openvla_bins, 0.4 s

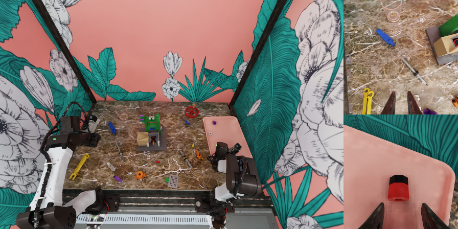R 387 251 936, 73 -3 68, 53 66 -54, 50. L -392 121 778, 10 8 99, 98 16 -11, 19. Camera 910, 2 -63 -78

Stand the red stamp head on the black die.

128 128 128 128 128 128 138 128 128 128 128 128 128 49
